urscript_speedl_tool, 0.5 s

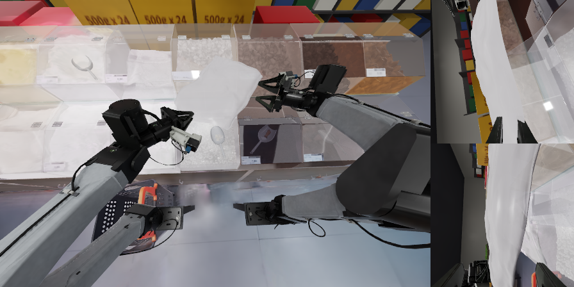R 170 322 369, -88 16 44, 20 98 3, 69. L -84 336 267, 66 29 70, -23 96 -18, 14. Camera 570, 1 90 43, 100 -1 0

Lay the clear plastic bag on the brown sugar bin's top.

speedl(in_tool([0.000, -0.006, 0.037, 0.00, 0.01, -0.02]), a=5) # right
rq_move(60) # right
speedl(in_tool([-0.001, 0.000, 0.000, 0.00, 0.00, 0.00]), a=5) # left
rq_move(228) # left
